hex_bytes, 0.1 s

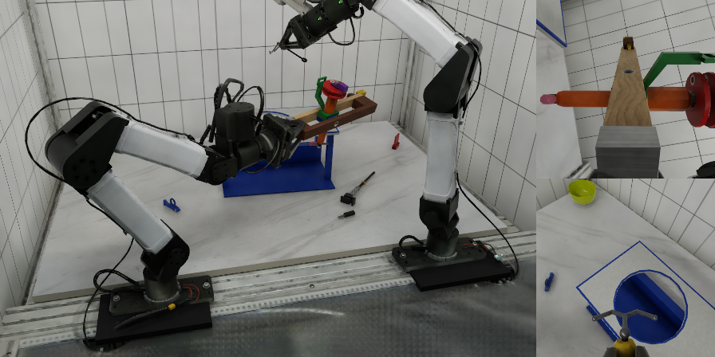R 39 270 1113, -65 58 49, 55 -8 83, 11. L 67 423 973, 72 0 70, 17 -97 -18, 24. Camera 685, 0 49 87, 100 0 0

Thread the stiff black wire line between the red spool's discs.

7C87F981D80A7C57EEFFF800800800800800800FFF
